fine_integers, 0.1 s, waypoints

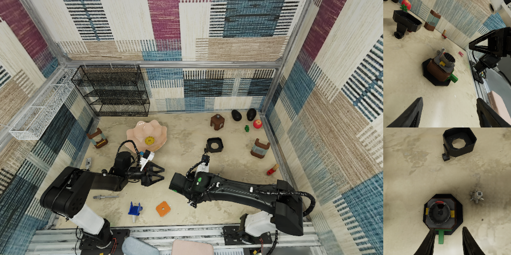R 204 -115 148, 67 -14 -73, -28 -96 -7, 34. L 244 69 106, 1 -99 -15, -83 -10 55, 67. Camera -132 -73 893, 64 -1 -77, -3 -100 -1
20401,-11521,14758,28542,-4510,11340,3403,24418,6932,10585,15770,-8252,7240,6683

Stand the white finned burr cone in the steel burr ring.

20841,-17118,14178,28285,-3758,10850,3351,24419,6926,10573,15819,-8211,7288,6618
